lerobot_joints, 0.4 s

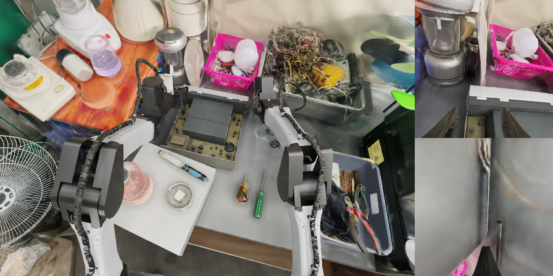R joints 9 150 126 -26 9 105, 649 -149 22, 66 -5 -75, -74 13 -66, 1. L joints -4 123 83 20 10 -11, 610 151 133, 90 -25 -35, -17 -96 23, 51. Camera 84 9 699, 50 4 -86, 9 -100 1
{"right_j1.pos": 9.3, "right_j2.pos": 149.7, "right_j3.pos": 126.4, "right_j4.pos": -25.9, "right_j5.pos": 8.7, "right_j6.pos": 104.6, "right_grip.pos": 1, "left_j1.pos": -4.5, "left_j2.pos": 123.4, "left_j3.pos": 82.5, "left_j4.pos": 20.1, "left_j5.pos": 10.0, "left_j6.pos": -10.7, "left_grip.pos": 54}

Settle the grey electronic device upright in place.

{"right_j1.pos": 9.2, "right_j2.pos": 149.6, "right_j3.pos": 127.1, "right_j4.pos": -25.6, "right_j5.pos": 8.8, "right_j6.pos": 104.5, "right_grip.pos": 1, "left_j1.pos": -5.4, "left_j2.pos": 132.7, "left_j3.pos": 95.1, "left_j4.pos": 21.0, "left_j5.pos": 7.9, "left_j6.pos": -11.7, "left_grip.pos": 56}
